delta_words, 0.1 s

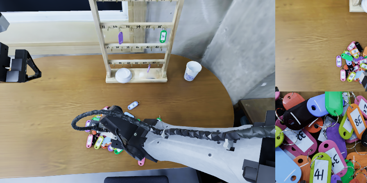R -69 525 175, -36 85 38, 25 -31 92, 33. L -274 238 209, 0 89 46, 100 0 2, 93. Camera 548, 1 83 56, 100 -1 0

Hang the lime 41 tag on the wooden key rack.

R down 2 away 1 tipnear 6 cw 1 tipleft 2 open 1 L right 0 open 1
